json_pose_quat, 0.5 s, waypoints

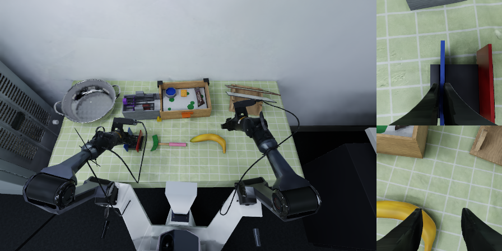R 277 -243 169, 52 11 -85, 22 -98 1, 35. L 243 248 78, 45 -5 -89, -11 -99 0, 3. Camera -142 -29 938, 46 -2 -89, 0 -100 2
{"right": {"position": [0.277, -0.243, 0.169], "rotation": [0.026, -0.955, -0.107, -0.274], "gripper": 0.035}, "left": {"position": [0.243, 0.248, 0.078], "rotation": [0.012, 0.970, -0.056, 0.234], "gripper": 0.003}}

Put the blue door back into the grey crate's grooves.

{"right": {"rotation": [0.026, -0.955, -0.108, -0.274], "gripper": 0.036}, "left": {"position": [0.246, 0.243, 0.142], "rotation": [0.012, 0.971, -0.048, 0.235], "gripper": 0.000}}
